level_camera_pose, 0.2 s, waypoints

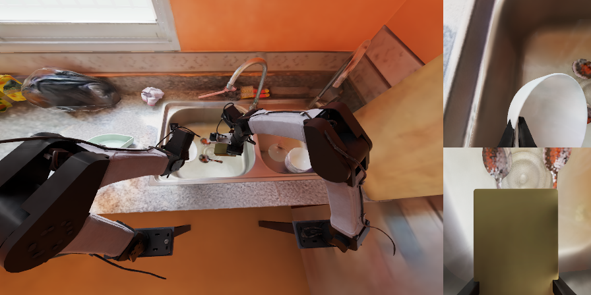R 60 620 298, -17 98 6, 14 -4 99, 57. L -192 579 274, -29 76 58, 96 23 18, 5. Camera 741, 2 90 44, 100 -2 0
R515655324483598506514496599057 L452645318471576558596523518005

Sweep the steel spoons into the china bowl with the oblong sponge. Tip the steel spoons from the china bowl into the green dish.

R520660335494600504513497599016 L453646336454556569589529536000
